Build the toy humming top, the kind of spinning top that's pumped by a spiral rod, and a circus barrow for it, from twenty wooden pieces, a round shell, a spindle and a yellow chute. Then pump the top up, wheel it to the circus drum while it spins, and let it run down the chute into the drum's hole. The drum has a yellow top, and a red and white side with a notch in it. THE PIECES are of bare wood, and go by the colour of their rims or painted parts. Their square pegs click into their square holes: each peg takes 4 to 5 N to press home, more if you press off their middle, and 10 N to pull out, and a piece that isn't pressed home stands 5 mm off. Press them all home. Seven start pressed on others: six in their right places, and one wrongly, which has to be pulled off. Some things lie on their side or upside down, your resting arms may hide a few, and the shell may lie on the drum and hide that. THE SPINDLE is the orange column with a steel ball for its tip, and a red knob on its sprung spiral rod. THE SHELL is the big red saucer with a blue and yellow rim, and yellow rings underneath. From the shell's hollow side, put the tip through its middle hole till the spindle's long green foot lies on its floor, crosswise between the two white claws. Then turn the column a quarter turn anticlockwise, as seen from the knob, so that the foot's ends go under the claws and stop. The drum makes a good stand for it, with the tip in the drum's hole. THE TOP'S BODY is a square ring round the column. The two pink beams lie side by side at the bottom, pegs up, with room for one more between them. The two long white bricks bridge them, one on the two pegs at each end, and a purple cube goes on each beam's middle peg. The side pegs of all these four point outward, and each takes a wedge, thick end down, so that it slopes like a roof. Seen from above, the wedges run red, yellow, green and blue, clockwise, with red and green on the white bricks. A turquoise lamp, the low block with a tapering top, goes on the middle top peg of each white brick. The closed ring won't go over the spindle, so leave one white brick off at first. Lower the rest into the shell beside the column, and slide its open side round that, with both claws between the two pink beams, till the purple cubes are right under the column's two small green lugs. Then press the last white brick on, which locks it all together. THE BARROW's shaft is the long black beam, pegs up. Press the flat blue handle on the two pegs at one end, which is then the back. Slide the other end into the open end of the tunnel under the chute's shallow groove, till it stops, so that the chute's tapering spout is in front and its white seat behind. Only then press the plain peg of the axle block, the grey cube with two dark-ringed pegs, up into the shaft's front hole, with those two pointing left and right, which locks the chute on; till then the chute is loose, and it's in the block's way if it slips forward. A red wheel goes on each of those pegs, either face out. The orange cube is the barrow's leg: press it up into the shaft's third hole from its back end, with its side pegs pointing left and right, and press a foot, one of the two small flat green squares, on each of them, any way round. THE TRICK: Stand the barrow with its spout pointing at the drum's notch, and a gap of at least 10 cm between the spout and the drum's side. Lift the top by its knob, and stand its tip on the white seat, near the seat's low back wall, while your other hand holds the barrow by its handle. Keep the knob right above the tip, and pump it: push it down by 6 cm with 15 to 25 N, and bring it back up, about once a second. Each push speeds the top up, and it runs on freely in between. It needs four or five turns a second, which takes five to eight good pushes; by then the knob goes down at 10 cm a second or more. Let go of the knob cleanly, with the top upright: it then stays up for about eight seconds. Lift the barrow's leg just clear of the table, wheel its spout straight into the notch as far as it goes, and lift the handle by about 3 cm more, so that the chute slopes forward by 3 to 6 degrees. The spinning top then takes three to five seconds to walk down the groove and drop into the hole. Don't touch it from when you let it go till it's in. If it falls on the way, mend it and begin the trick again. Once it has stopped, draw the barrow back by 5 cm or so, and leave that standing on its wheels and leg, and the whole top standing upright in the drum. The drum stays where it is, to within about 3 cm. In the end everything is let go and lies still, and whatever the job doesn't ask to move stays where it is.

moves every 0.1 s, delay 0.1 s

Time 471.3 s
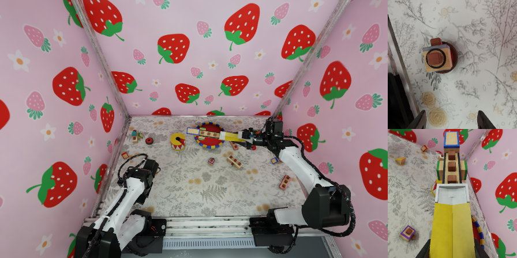C551 R549661366413533536516449584038 L433708310463593503525506597052

L476503498508491514500
L477503498506492513500
L478504498505493513500
L478504498505494513500
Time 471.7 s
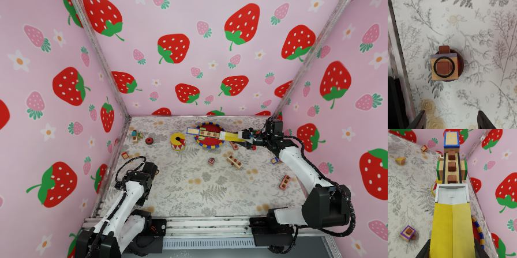C551 R549661366413533536516449584038 L430710309460592505518502598052

L480503498505496512500
L482500498504497511500
L484498499503498511500
L485497499502498511500
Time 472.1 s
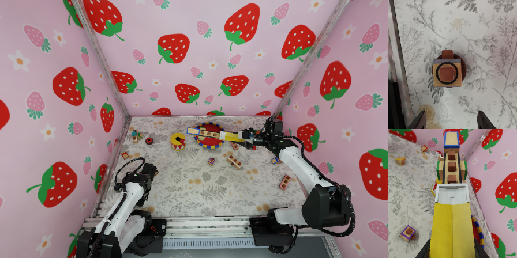C551 R549661366413533536516449584038 L429711309459591506516501599052

L485498498502498510500
L485498498502498510500
L486498498502499509500
L488497499501499508500
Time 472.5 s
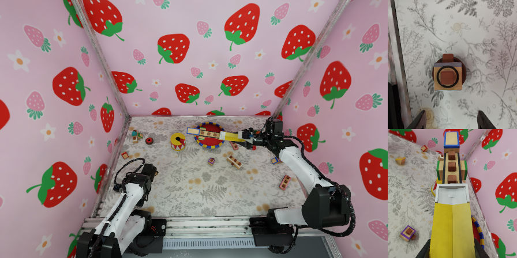C551 R549661366413533536516449584038 L427711308455589506515500599052

L491496501501499506500
L494497501501500504500
L497499500
hold
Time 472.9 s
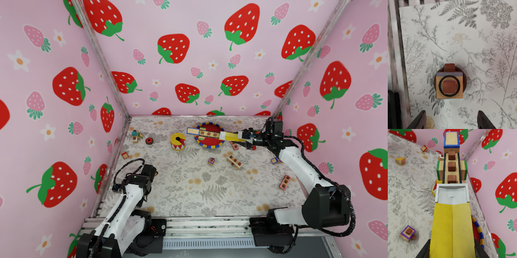C551 R549661366413533536516449584038 L425710309451587507514500599052

hold
hold
hold
L497506499
L493512499500499499500
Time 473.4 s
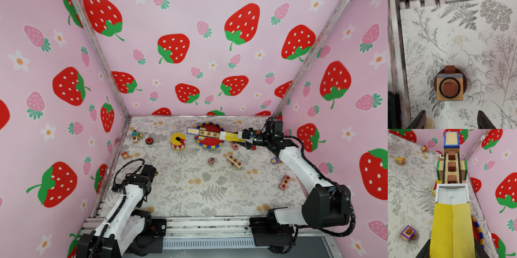C551 R549661366413533536516449584038 L425711308450586508513499599052

L494510499
L495510503
L496509506500503499500
L495511505500503499500
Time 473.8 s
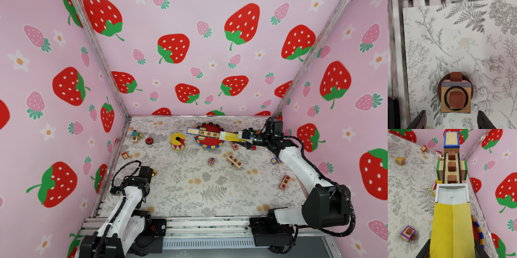C551 R549661366413533536516449584038 L422714307450586506510500599052

L496510505500503499500
L497509506500504499500
L498509506500504499500
L499507505500503499500
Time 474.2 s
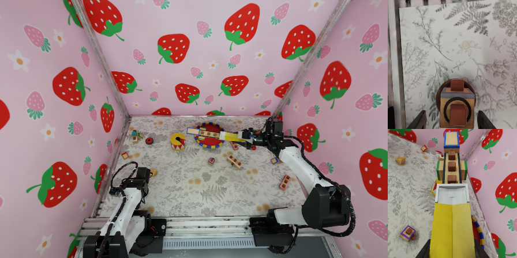C551 R549661366413533536516449584038 L420717308450586506510499599052

L499507505500503499500
L499507505
L500506504
L501504504
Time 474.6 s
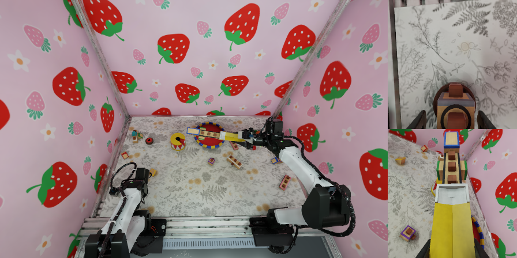C551 R549661366413533536516449584038 L419719308449586506511499599052

L501502504
L501502503
L502502502
L502502502
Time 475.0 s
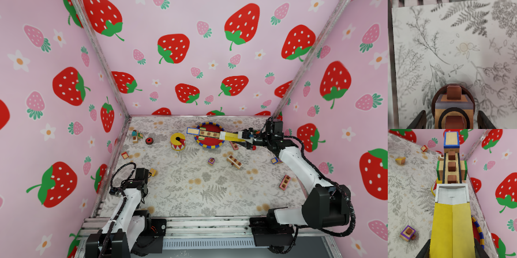C551 R549661366413533536516449584038 L419719308449586507512499599052

L502502502
L502501501
L502501501
L502501501
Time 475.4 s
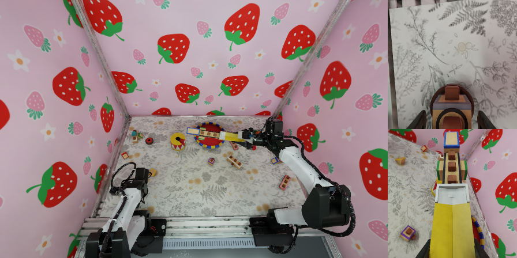C551 R549661366413533536516449584038 L419719309450586507513500599052

hold
hold
hold
L500500500500500500460
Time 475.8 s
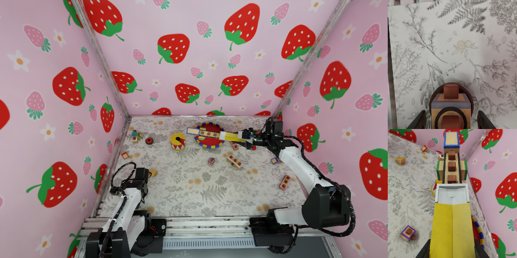C551 R549661366413533536516449584038 L419720309451587507513499599052

L500499500500500500460
L500499500500500500466
L500499500500500500470
L501492502500501501470
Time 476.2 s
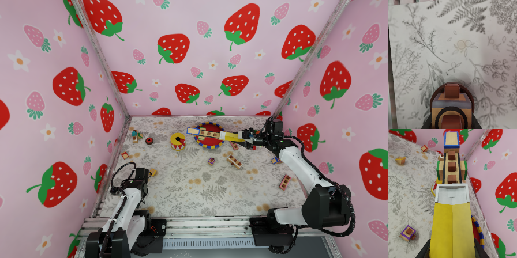C551 R549661366413533536516449584038 L419720309451587507513499599031

L501484505500503501470
L505481515501510504490
L508479526503516506490
L513481532504521509490
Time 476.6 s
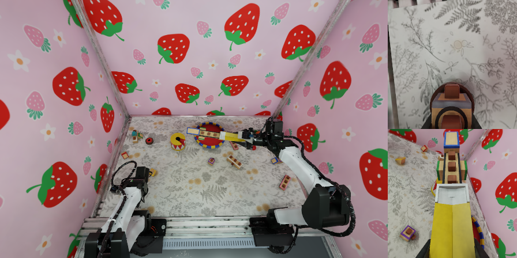C551 R549661366413533536516449584038 L422717312451587511521499598031

L512481535505522511490
R494500501496499502490 L515479539507522513490
R488499502491498503490 L517476541509522513490
R479499502485496506490 L521475542510522513490
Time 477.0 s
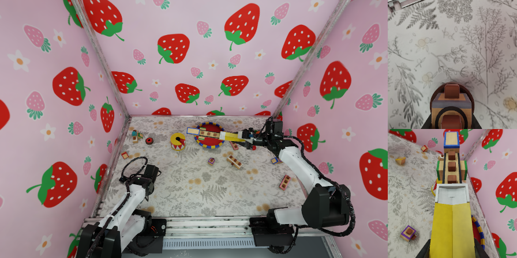C551 R549662367413534536516451586038 L428715320449583525545501589031

R471497501480494507490 L524474542511522512490
R467498497476493508490 L528473540512522511490
R465498494473492509490 L532472539513522511490
R476498492479494507490 L522476529512515508490
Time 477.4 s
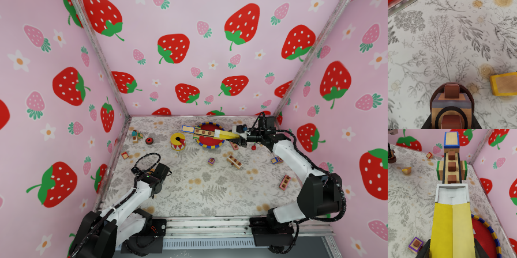C551 R541662370410535527515466593038 L436712328451578539564502577031

R476498490479494507490 L524475527512514508490
R474498489477494507490 L528475527513515508490
R476497490481493506490 L526476524512513507490
R473498489479493506490 L530475524513514506490
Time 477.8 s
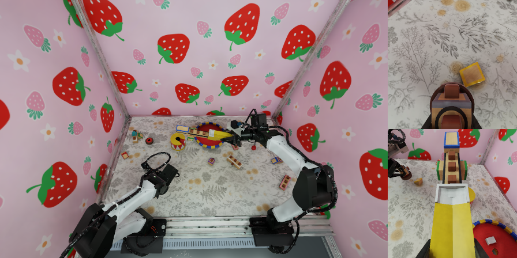C551 R533663370408535516513488598038 L446709334456572554579503562031

R474499488478493505490 L533473523514515506490
R476498488481493505490 L531474521513513505490
R475499487479493505490 L535473519513514504490
R474500486478493504490 L538471518514514504490
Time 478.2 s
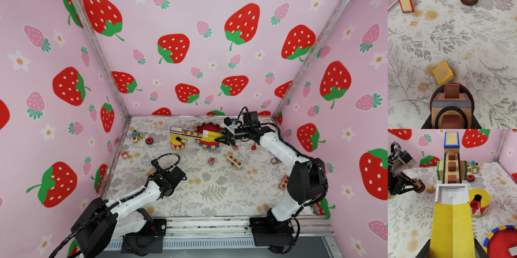C551 R526665369406534508510505599038 L455706337462567564587503549031

R476499487480493504490 L536473515513513504490
R475499485479493503490 L538472513514513503490
R475500484478492503490 L540471511515514503490
R477499485479493503490 L539471510514513502490
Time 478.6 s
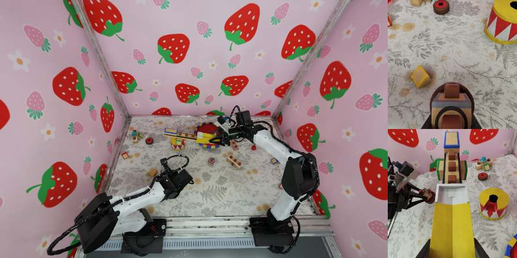C551 R519666368406534498507523597038 L467702338472561574594504533031

R476501483479493503490 L541470508515513501490
R476502481477493502490 L543468506515513501490
R476501482479493502490 L543469504515513501490
R474501481478492501490 L544467503515513500490
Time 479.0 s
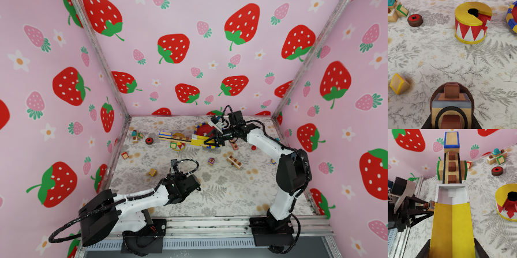C551 R513668366406533490504539592038 L477699338482556581598505518031

R473502479477492501490 L544466501515512499490
R477501481479492501490 L539467501514510498490
R475504477476492500490 L533466504513508498490
R474504476475492499490 L525467507512506497490
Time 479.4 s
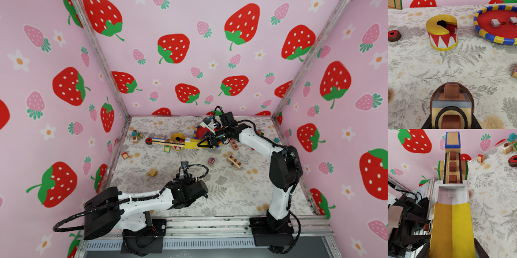C551 R504671362407532479501557582038 L490695336495549587600507502031

R479502478480493500490 L519470508510503497490
R482502477481493500490 L514474507509501496490
R485501479484493500490 L511477505508500496490
R486500481485494501490 L508480504507499496490
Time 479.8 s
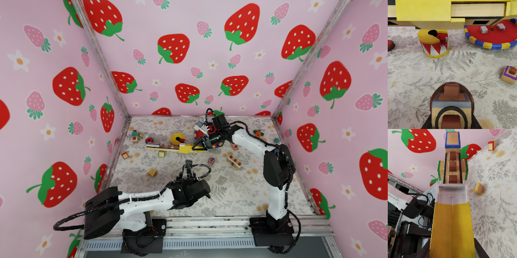C551 R498674358409531471501570571038 L493692337498546589600508498031

R487500481487494501490 L507481504506499496490
R490498483489494502490 L507481504506499496490
R493498484492494502490 L507481504506498495490
R494500485493495502490 L506484504506499496490
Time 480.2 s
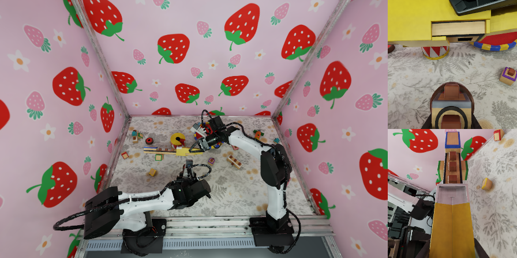C551 R495676355410530467502577564038 L494690337498544590600507498031

R494499485494495503490 L503489503504499497490
R494500484494495503490 L501495501
R495502482494494503490 L500498500
R497503483495494502490
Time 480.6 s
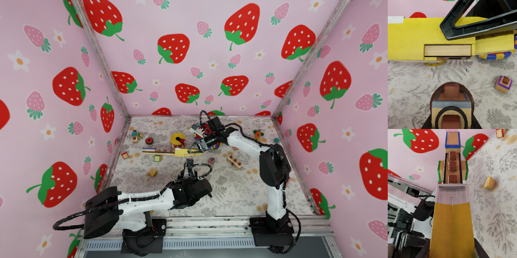C551 R493676354411529466502579561038 L495687338498541591600505499031

R498501485496495502490
R499501487496495503490
R500501488496495503490
R500501488496495503490
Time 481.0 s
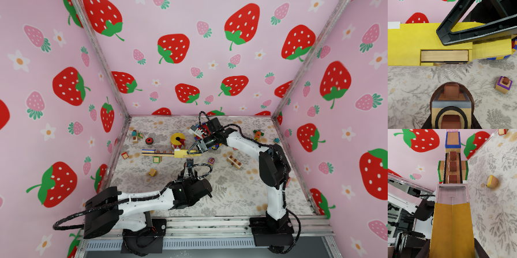C551 R493676353411529465502580561038 L495687338498541591600505499031

R500501488497495503490
R500501489497496502490
R500501492498497501490
R500499496
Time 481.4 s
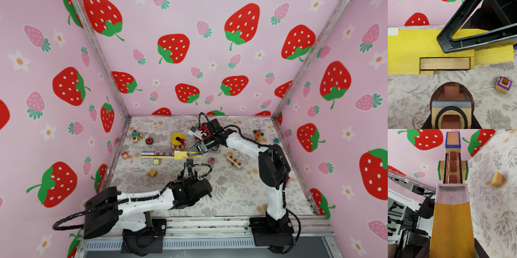C551 R493677351412526461499582558038 L495687338499541591600505499031

hold
hold
hold
hold
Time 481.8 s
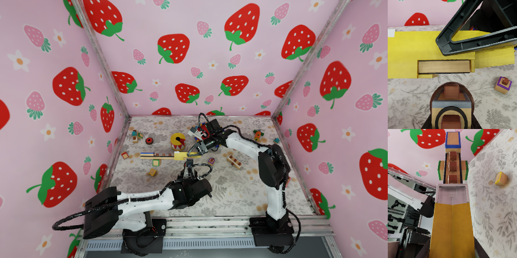C551 R493676350412525460497581558038 L495687338499541591600505499031

hold
hold
hold
hold
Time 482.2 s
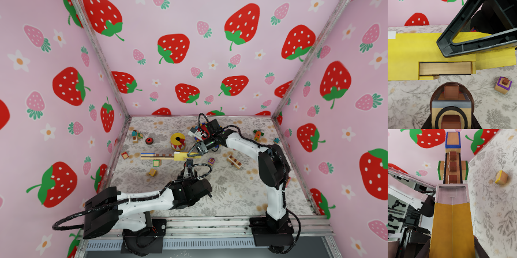C551 R493677350412525460498582557038 L495687338499541591600505499031

hold
R499500502
R499499502 L501501501
R499499502 L501502502
R500499502 L502502503
R500499502 L502503503
R500499501 L502503502
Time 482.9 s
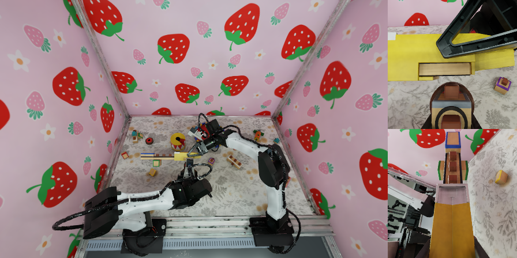C551 R493677350412525460498582557038 L495687338499541591600504499031

L502504502
L501502504
L501501506
L500500507
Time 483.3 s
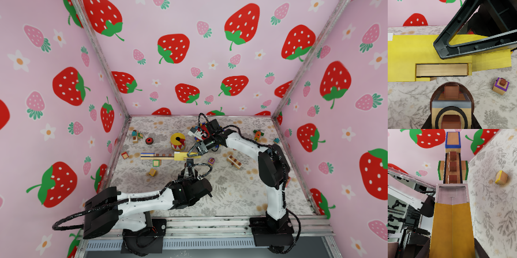C551 R493677350412525460498582557038 L495687339500541591600504499031

L501498508
L501499506
L501500504
L501502502
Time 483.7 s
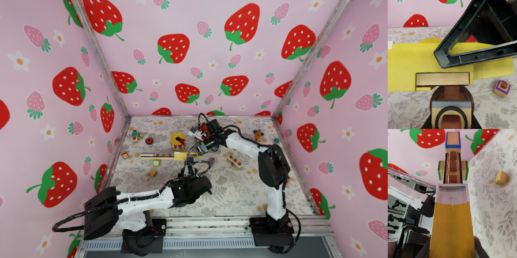C551 R493677350412525460498582557038 L495686340499541591600504499031

L501502502
L501502502
L501502502
L500501502
hold
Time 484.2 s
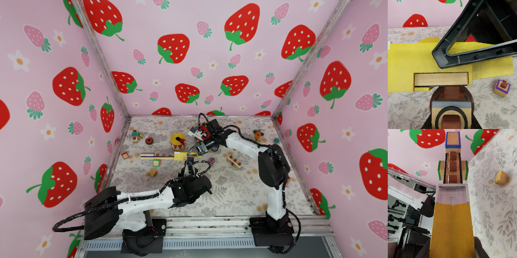C551 R493677350412525460498582557038 L496686340499541591600504499031

hold
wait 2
L499500501
L498501502
L498501502
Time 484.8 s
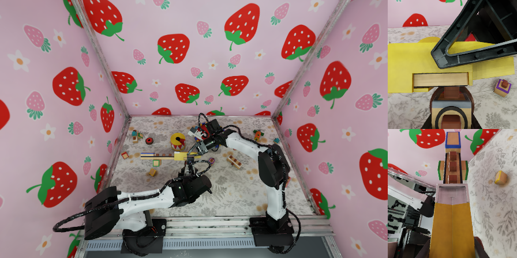C551 R493677350412526460498581558038 L496686341499542591600505498031

L498501502
L498501501
L498501500
L498501500
